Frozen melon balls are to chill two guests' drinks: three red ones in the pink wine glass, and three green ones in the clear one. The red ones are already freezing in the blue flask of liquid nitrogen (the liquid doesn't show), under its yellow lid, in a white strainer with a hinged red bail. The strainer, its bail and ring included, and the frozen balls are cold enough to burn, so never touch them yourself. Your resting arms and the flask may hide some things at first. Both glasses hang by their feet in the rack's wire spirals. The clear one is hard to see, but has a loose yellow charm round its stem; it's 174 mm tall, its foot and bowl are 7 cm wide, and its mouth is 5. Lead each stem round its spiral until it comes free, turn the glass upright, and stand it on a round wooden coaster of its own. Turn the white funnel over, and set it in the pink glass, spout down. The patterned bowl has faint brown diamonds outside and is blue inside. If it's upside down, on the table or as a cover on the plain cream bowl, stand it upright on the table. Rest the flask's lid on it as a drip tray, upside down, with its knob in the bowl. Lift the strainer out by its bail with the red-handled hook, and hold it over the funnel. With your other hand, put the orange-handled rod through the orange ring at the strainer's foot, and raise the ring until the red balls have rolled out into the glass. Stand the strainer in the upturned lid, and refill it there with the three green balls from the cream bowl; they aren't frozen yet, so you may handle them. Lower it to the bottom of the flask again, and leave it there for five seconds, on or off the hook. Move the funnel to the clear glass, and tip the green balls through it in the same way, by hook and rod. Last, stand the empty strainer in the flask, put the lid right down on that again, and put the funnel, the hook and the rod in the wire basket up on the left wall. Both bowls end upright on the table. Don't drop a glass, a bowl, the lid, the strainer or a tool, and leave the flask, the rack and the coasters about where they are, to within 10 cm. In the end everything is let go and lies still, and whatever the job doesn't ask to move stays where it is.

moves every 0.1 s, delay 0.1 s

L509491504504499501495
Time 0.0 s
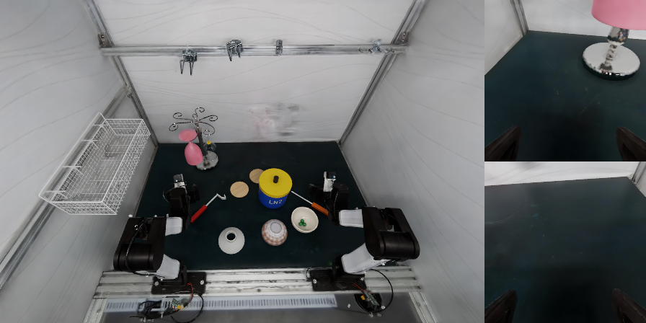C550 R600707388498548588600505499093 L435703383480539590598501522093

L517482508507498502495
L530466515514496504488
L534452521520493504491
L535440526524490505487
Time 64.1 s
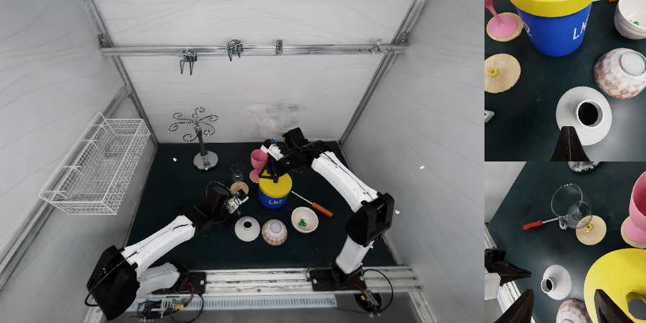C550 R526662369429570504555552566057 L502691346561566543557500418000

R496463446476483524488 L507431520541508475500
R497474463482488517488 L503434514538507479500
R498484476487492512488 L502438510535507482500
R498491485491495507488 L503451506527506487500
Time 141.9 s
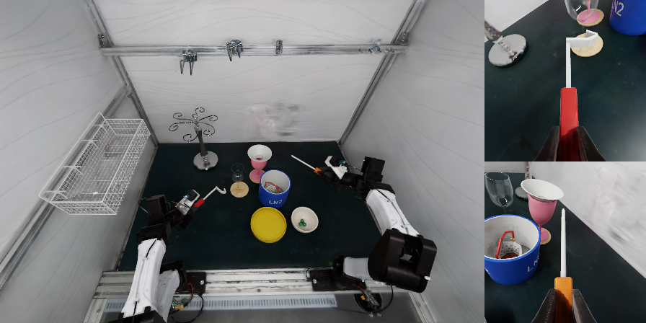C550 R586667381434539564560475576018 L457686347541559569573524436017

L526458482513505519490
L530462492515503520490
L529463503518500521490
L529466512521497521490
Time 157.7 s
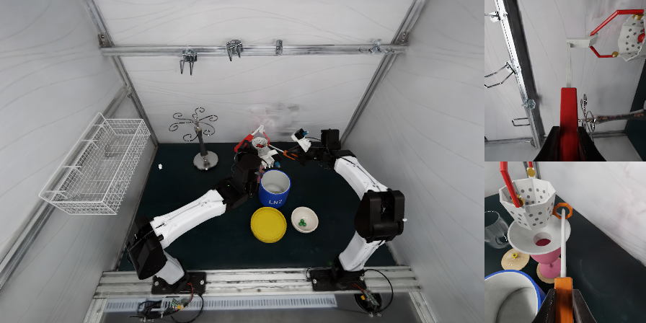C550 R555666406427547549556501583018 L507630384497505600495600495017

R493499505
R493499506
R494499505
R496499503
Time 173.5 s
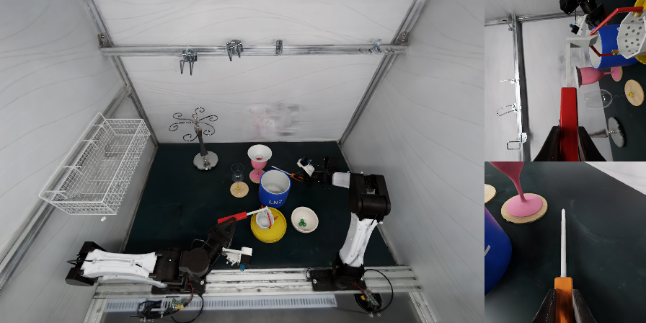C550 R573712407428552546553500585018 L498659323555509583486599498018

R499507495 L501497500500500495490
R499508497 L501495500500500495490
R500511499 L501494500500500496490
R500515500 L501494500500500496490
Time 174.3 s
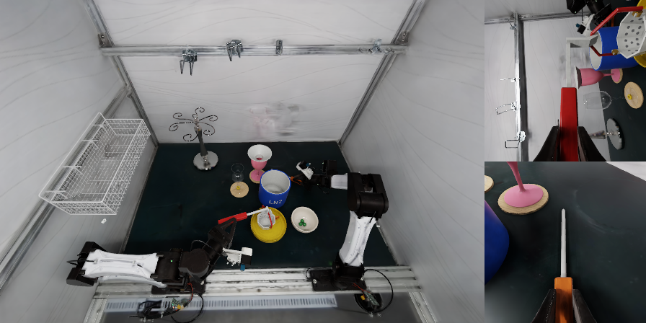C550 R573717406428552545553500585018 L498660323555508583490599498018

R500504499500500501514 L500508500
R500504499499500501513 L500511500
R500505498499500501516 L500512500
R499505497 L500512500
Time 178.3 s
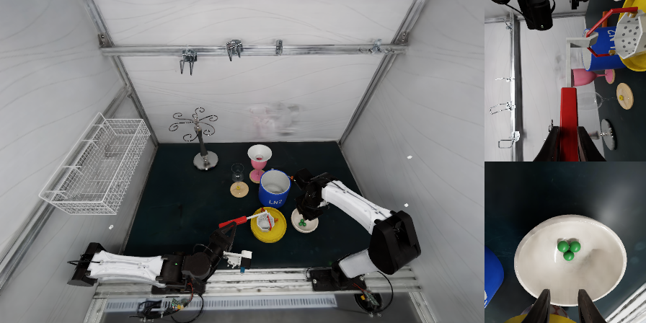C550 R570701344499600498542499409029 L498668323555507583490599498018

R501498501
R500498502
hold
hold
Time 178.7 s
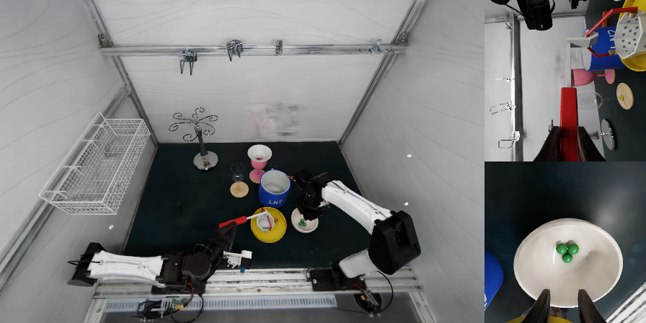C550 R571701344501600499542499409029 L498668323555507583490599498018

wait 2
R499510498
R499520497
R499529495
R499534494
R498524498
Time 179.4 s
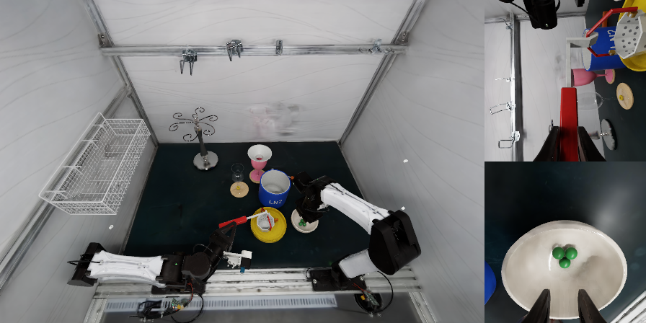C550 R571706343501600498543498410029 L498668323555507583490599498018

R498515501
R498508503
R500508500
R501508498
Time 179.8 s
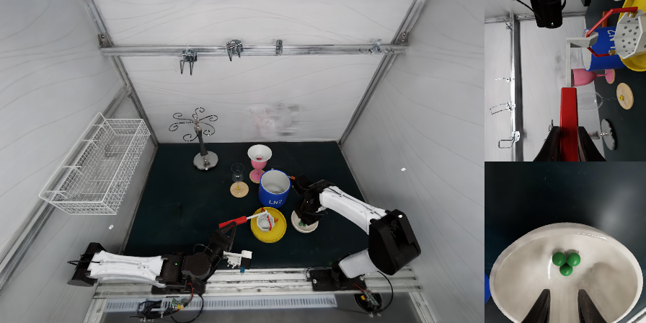C550 R570709343500600500543500410029 L498668323555507583490599498018

R501508497
R501508497
R500508499
R500512499
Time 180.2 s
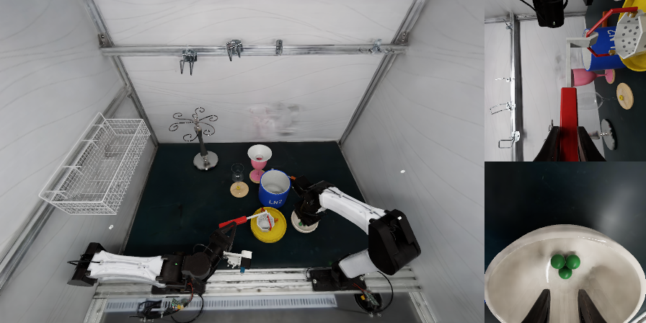C550 R570710343500600500543500410029 L498668323555507583490599498018

R500515500
R500517499
R500517500
R499515501
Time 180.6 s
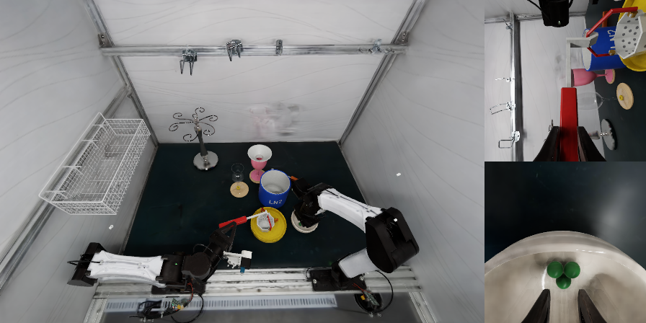C550 R570714342500600500542500409029 L498668323555507583490599498018

R499512501500499501500
R499508501
R500505501
R500504500499500500495
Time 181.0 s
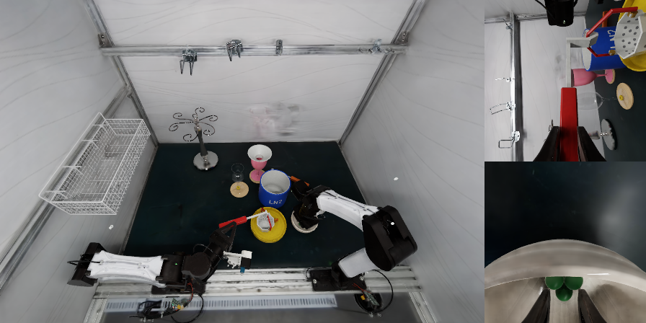C550 R570717343500600501542501409029 L498668323555507583490599498018

R500503499499500500495
R501503499499500500495
R501503498499500500495
R501503498499499500495
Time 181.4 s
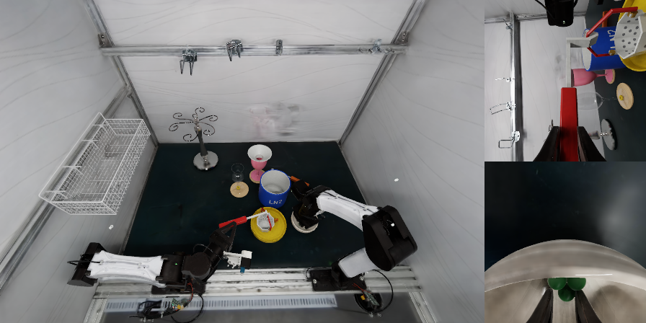C550 R570717343500600501542501409022 L498668323555507583490599498018

R501502499499500500495
R500501500499500500495
R500500500499500500495
R499500500500499501495
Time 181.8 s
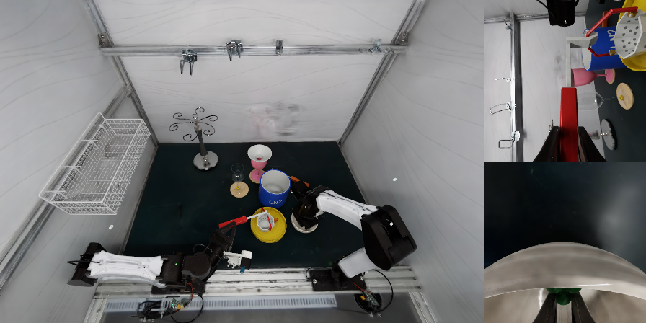C550 R570718342500600500542500409016 L498668323555507583490599498018

R499500500500499501495
R499500500500499500495
R499500500500499500508
R499486501500500501500
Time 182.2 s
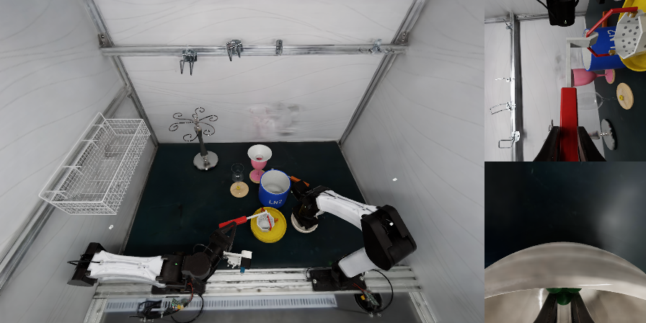C550 R570718342500600500543500410016 L498668323555507583490599498018

R499472502501500501500
R495455501501500503500
R492442499501500505500
R480442494496502512500
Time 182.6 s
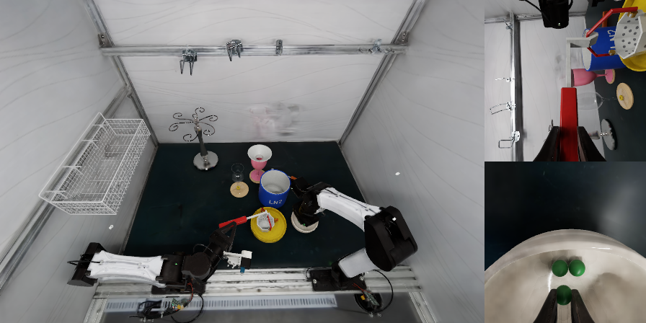C550 R569709344498600502543502410016 L498668323555507583490599498018

R469449488490503517500
R454460484485504524500
R444468483482504529500
R438469483480504533500
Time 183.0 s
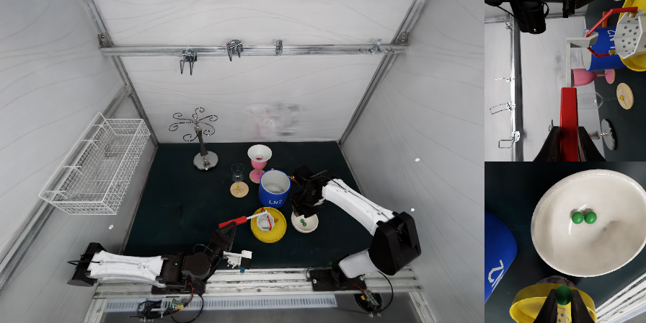C550 R560696344481598497541505409016 L498668323555507583490599498018

R435464484480504535500
R444463487484503532500
R453464489487502528500
R469474492491502519500
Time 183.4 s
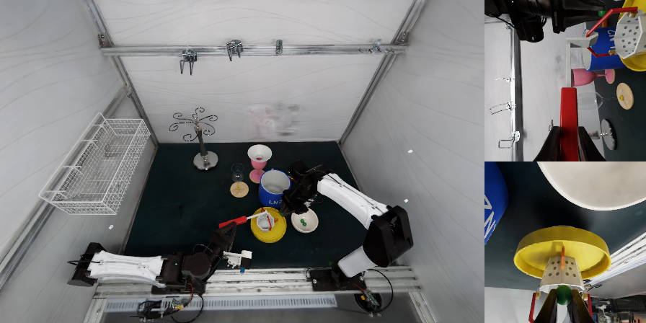C550 R544689341454587482538501408016 L498668323555507583490599498018

R480482496494502512500
R487487498497501507500
R491490499498501505500
R492491500499501504500
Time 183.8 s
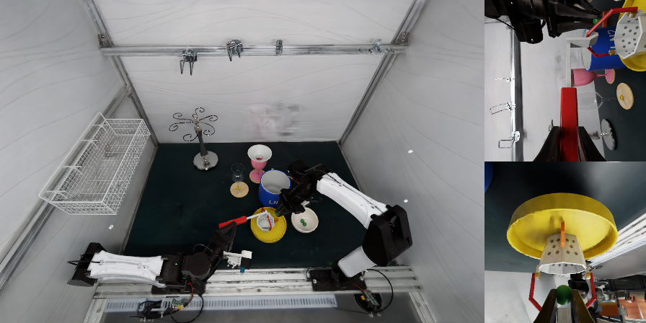C550 R539686340445580477537499407016 L498668323555507583490599498018

R493491500500501503500
R494492500
R496495500
R498497500
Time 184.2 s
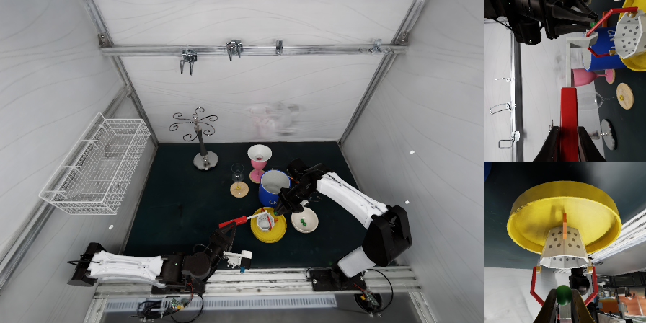C550 R537684339443579477537500407016 L498668323555507583490599498018

hold
hold
hold
hold
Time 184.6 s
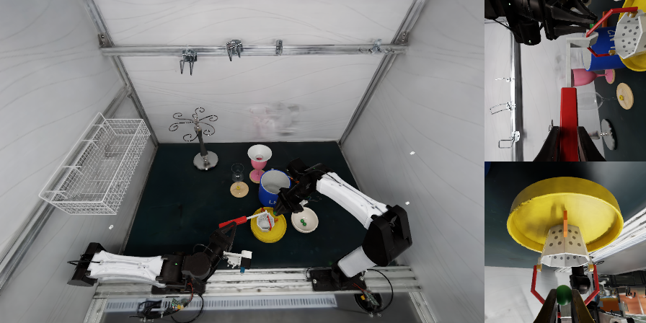C550 R537684339443579477536500407016 L498668323555507583490599498018

hold
hold
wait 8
R493507496
R485515492500501500500
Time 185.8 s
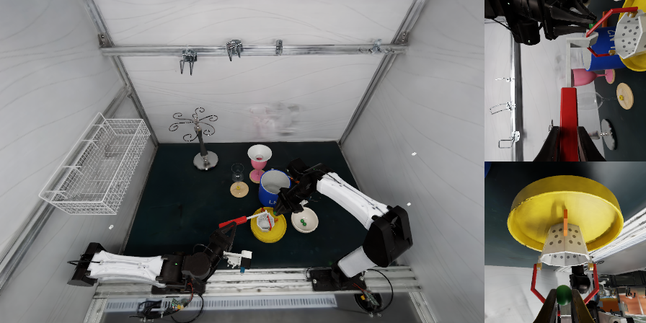C550 R537684339442579478536500407016 L498668323555507583490599498018

R487515492
R494513496498503499500
R500508502499504499500
R502507502499503499500
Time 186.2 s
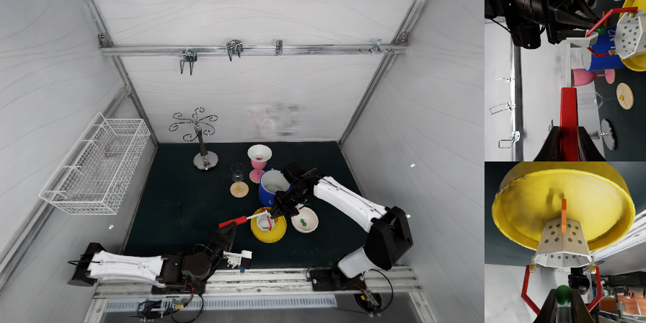C550 R533686337441578478537502407016 L498668323555507583490599498018

R503507500498502498500
R504508499498502498500
R502511498498501497500
R500513498498501498500
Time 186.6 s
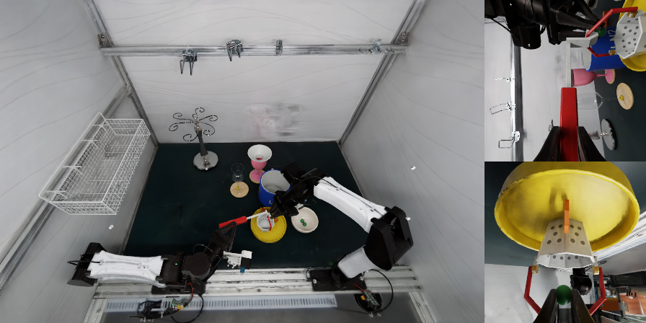C550 R533687337442578478536501407016 L498668323555507583490599498018

R496515499498500498500
R492519498497500498500
R491518498498500498500
R492518498498500498500
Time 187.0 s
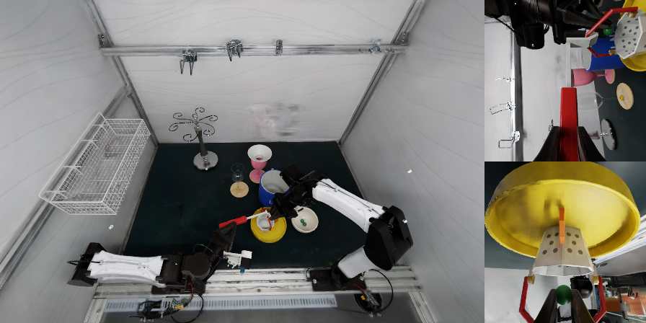C550 R532690336442578478535499406016 L498668323555507583490599498018

R495509500499500499500
R497502501501500500500
R498501501501500500514
R499501500500500500506
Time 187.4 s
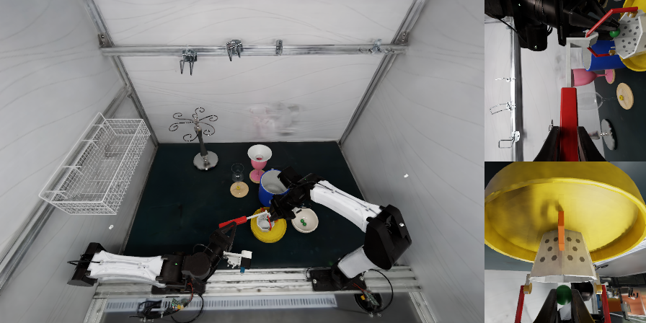C550 R531691336442578478535500406020 L498668323555507583490599498018

hold
R499501499
R499502499
R499501499
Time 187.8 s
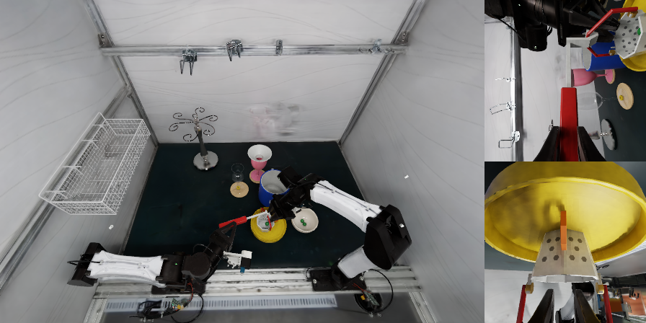C550 R530691336442578478535500406022 L498668323555507583490599498018

R499502499
R500502499
R500501499
R505491502500499501500
R510481505501498502500
R522477509502495499500
R530475513503491497500
R535487508507481495500
R537502501509472492500
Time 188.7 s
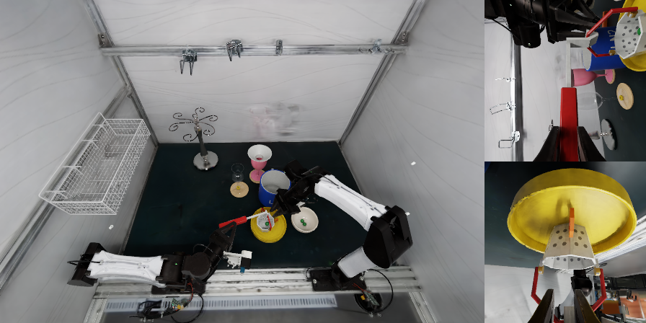C550 R536685340443579480538504407022 L498668323555507583490599498018

R537514495511466490500
R537515496513463490500
R538516496513462490500
R539517496513461490500
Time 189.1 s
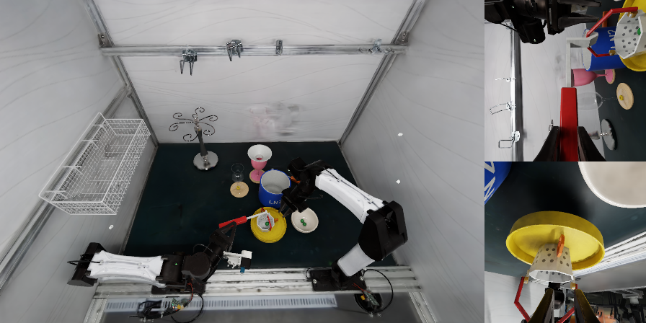C550 R546688340458587474566509425022 L498668323555507583490599498018

R537514500516462490500
R536511503519462491500
R536512503518462491504
R537512504518463490500
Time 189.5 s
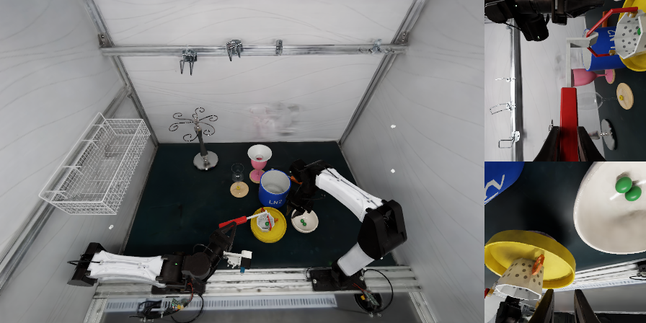C550 R554692340472593475586512450023 L498668323555507583490599498018

R536511506518463490500
R536512507519463490500
R536512508519463490500
R536511510519462491500
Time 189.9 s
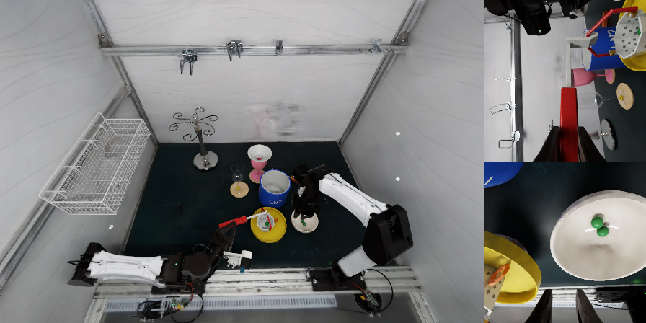C550 R564697340488598483598510484025 L498668323555507583490599498018

R531508511517467492500
R526506512515471493500
R517503511511480495500
R511501509507487496500
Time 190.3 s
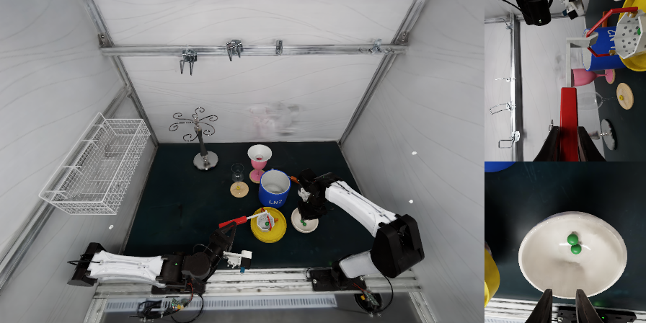C550 R572700341498600496599503517025 L498668323555507583490599498018

R506499508504493498500
R505498505503496498500
R504498504502497499500
R504499503
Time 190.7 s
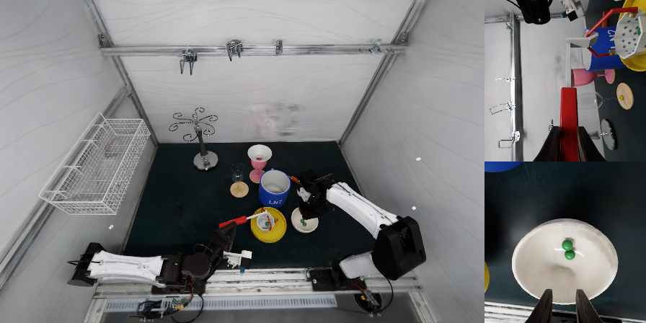C550 R573700342499600499598501522025 L498668323555507583490599498018

R503499502
R502499502
hold
hold
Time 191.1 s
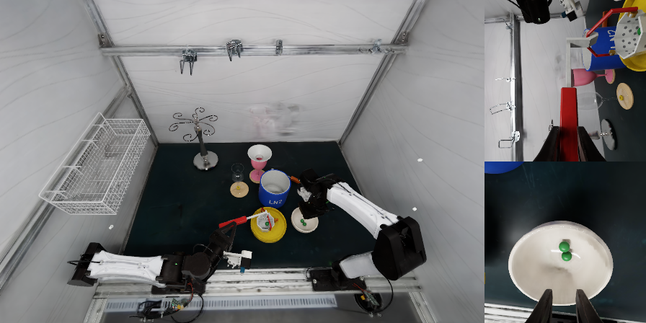C550 R574700343500600500597500524025 L498668323555507583490599498018

hold
hold
R500505499
R501510499
R502521498
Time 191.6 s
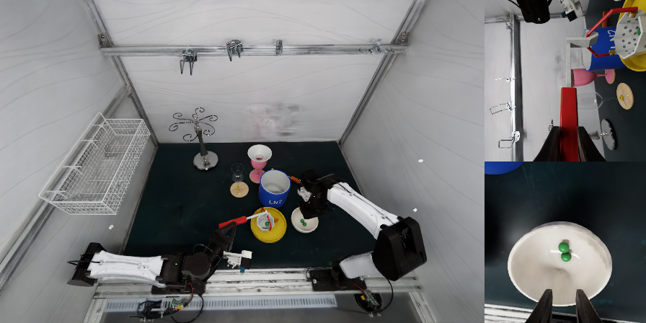C550 R574701343500600500597500524025 L498668323555507583490599498018

R503528499
R502527501
R500522504
R498513506
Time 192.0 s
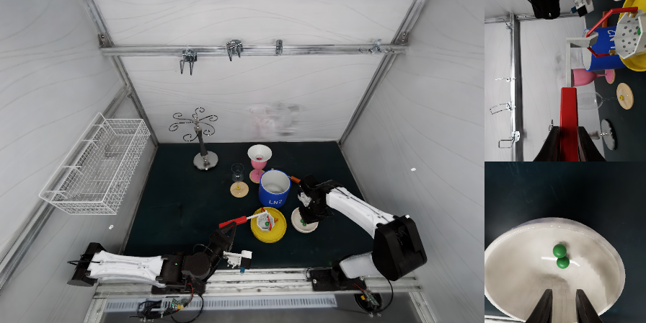C550 R576708341500600499597500523025 L498668323555507583490599498018

R498508505
R499506503
R500505501
R500505499
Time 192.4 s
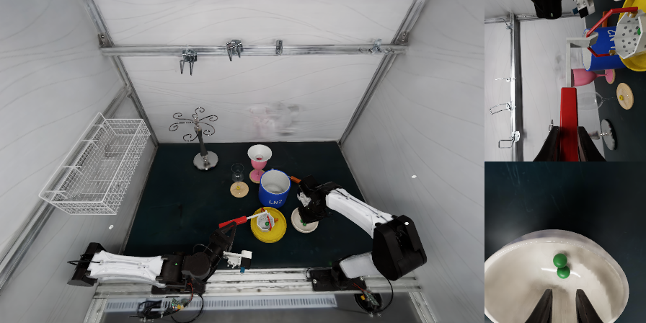C550 R575710343499600502597500523025 L498668323555507583490599498018

R500504498
R500504498
R500505498
R500509499
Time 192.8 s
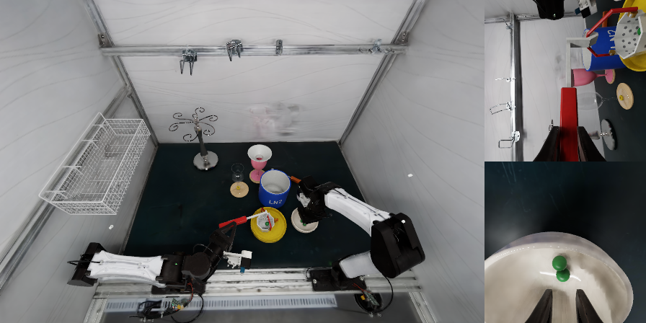C550 R575711343500600500597500523025 L498668323555507583490599498018

R500512500
R499514501
R499514502
R499511503
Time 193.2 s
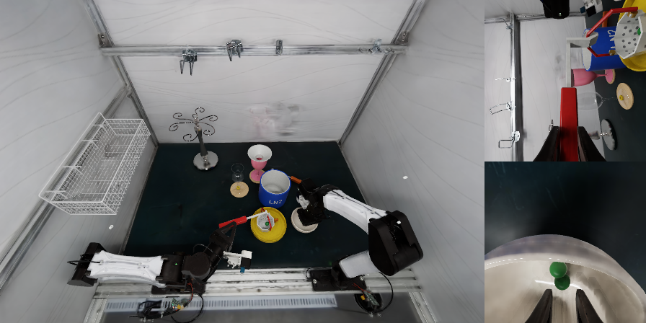C550 R576715342500600499597500523025 L498668323555507583490599498018

R498508503
R498504503
R499502502
R499501501500501500495
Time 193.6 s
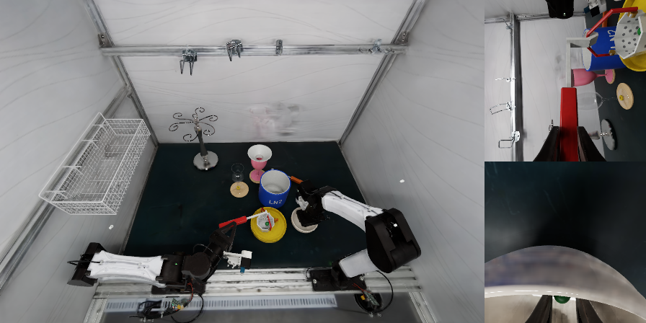C550 R575718343500600500597500523025 L498668323555507583490599498018

R500500500500501500495
R500500500500501500495
R500499500500501500495
R500499500500501500495
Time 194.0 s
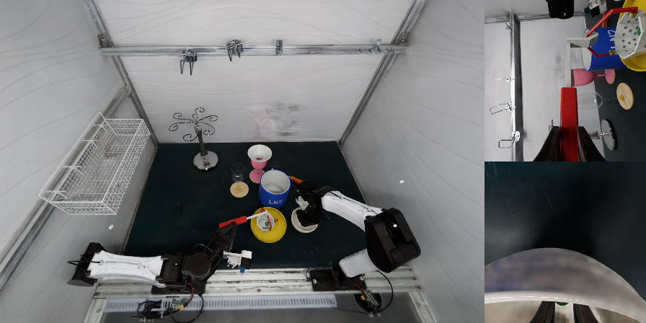C550 R575718343500600500597500523018 L498668323555507583490599498018

R500499500500501500495
R500499500500500500495
R500499500500500500495
R500499500500500500495
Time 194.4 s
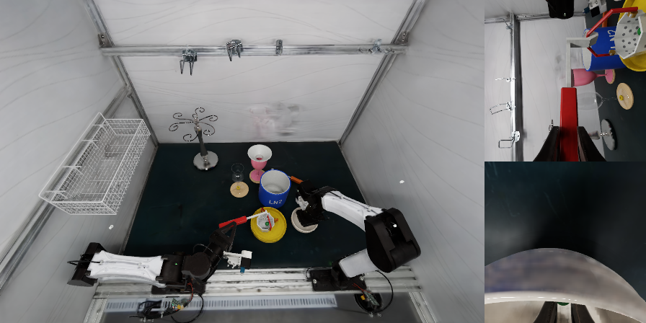C550 R575718343500600500597500523016 L498668323555507583490599498018

R499485501501500500508
R499471502
R496452500501503501500
R493439500501505502500
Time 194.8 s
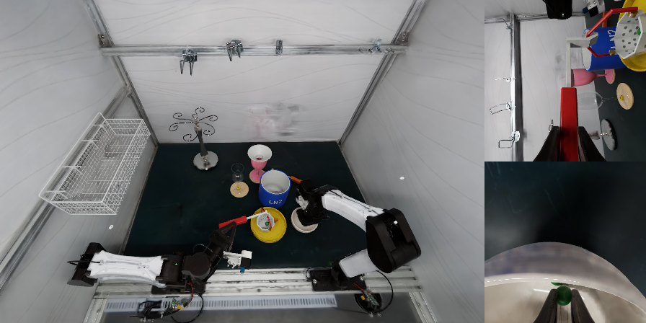C550 R575715343500600499597500523016 L498668323555507583490599498018

R485444493494515504500
R478456486485522506500
R472472482479529507500
R469482481476533509500
